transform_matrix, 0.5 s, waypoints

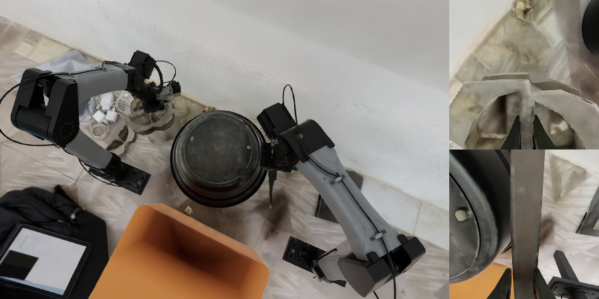R 217 -101 345, -1 0 -100, 30 -95 -1, 24. L 290 350 188, 10 -19 -98, -73 -68 6, 13. Camera 62 -13 997, 20 9 -98, 39 -92 0
right matrix: 0.953 0.302 -0.013 0.217 0.303 -0.953 0.004 -0.101 -0.011 -0.008 -1.000 0.345; gripper: 0.024
left matrix: 0.672 -0.734 0.097 0.290 -0.712 -0.677 -0.187 0.350 0.203 0.057 -0.978 0.188; gripper: 0.013

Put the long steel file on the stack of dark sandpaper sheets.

right matrix: 0.964 0.267 0.006 0.226 0.267 -0.963 0.022 -0.196 0.011 -0.020 -1.000 0.327; gripper: 0.000
left matrix: 0.661 -0.732 0.165 0.298 -0.711 -0.682 -0.174 0.328 0.240 -0.003 -0.971 0.357; gripper: 0.000
